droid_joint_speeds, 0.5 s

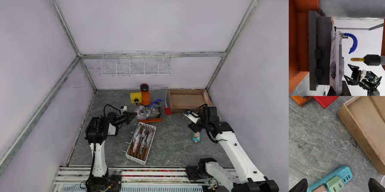R joints -2 55 49 -46 -6 -47, 271 -294 171, 61 9 -78, 60 -70 39, 82. L joints -9 126 49 77 62 -91, 412 90 99, 33 -95 0, 2 1 100, 6. Camera -93 58 882, 66 -5 -75, -10 -99 -2

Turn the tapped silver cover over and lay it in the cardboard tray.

[0.04, -0.22, -0.27, 0.61, -0.99, -1.14, 0.10, 0.61, -0.40, -0.38, -0.03, 0.39, 0.19, 1.00]
